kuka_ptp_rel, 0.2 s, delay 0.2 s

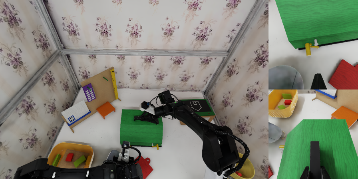R joints 22 110 86 -37 -51 -52, 359 -7 179, -3 84 -54, 100 2 -2, 14. L joints -77 76 39 -31 -44 -59, 172 74 101, 74 -11 -67, -15 -99 -1, 0. Camera -55 17 851, 69 4 -72, 5 -100 -1

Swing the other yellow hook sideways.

R: PTP_REL {A1 0.11, A2 -0.05, A3 0.07, A4 -0.06, A5 0.33, A6 0.29}
R: GRIP(0.0)
